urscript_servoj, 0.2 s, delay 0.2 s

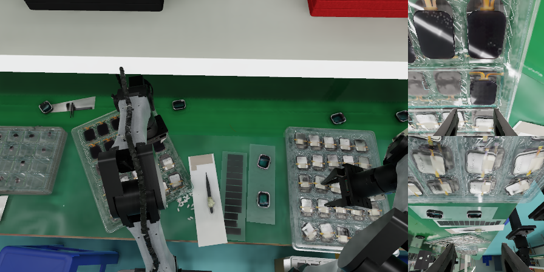R joints -36 99 77 -87 -24 49, 230 -241 128, -1 50 -87, -100 0 1, 53. L joints 12 123 97 -65 0 -17, 398 241 50, -1 0 -100, 48 -88 0, 40. Camera 41 58 836, 44 3 -90, 3 -100 -2
servoj([-0.6369, 1.7319, 1.3458, -1.5239, -0.4107, 0.8636]) # right
rq_move(110) # right
servoj([0.2147, 2.1430, 1.7007, -1.1407, 0.0008, -0.2883]) # left
rq_move(145) # left

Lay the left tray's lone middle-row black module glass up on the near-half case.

rq_move(108) # right
servoj([0.2116, 2.1565, 1.6787, -1.1022, 0.0034, -0.2905]) # left
rq_move(147) # left
